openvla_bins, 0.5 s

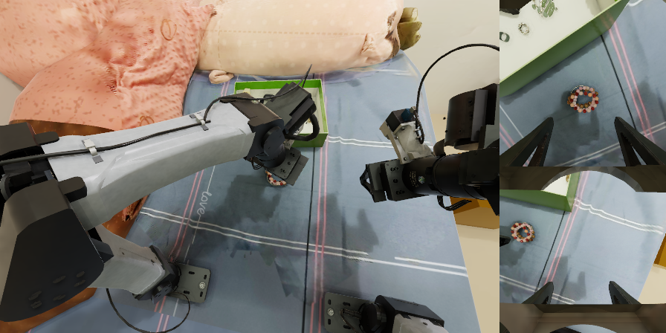R 274 21 426, 0 6 100, 98 -19 1, 82. L 70 -5 521, 27 23 94, 81 47 -34, 86. Camera 565, -8 -43 -90

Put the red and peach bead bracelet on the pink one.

128 128 128 128 128 128 227 88 123 108 128 129 130 241
